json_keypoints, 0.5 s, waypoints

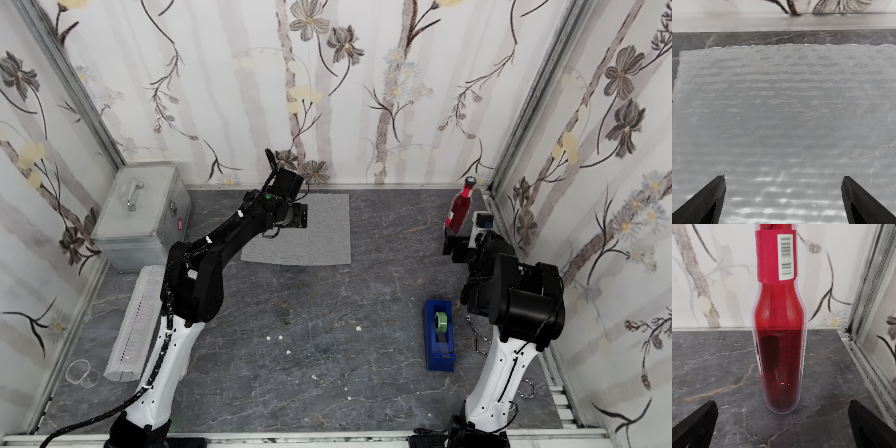R 502 -408 93, 98 0 -19, 0 -100 -2, 94. L 580 79 58, 57 -1 -82, -1 -100 0, 84. Camera -120 -48 891, 63 -1 -78, -1 -100 1
{"right": {"points": [383.9, -408.4, 116.0, 501.8, -351.3, 94.2, 501.7, -465.0, 92.4]}, "left": {"points": [511.6, 79.9, 156.4, 579.7, 27.0, 58.1, 581.2, 130.9, 58.2]}}

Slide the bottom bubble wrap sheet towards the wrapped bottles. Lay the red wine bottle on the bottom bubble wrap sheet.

{"right": {"points": [412.4, -409.4, 111.9, 530.6, -352.8, 90.4, 530.0, -466.6, 88.8]}, "left": {"points": [510.5, 78.7, 122.5, 575.8, 25.9, 22.3, 577.1, 130.0, 22.3]}}
